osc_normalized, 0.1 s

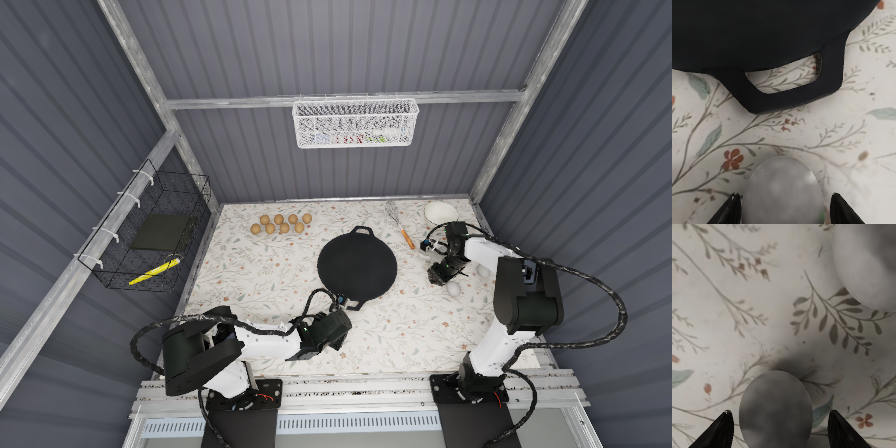R 335 -302 35, 15 11 -98, 57 -82 0, 57. L 183 51 24, 53 -31 -79, -51 -86 0, 54. Camera -132 45 890, 64 0 -77, -2 -100 -2

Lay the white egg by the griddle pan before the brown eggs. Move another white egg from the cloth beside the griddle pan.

[0.003, -0.001, 0.004, 0.000, -0.002, 0.004, -0.23, -0.002, 0.001, 0.003, 0.000, 0.000, 0.000, -0.17]
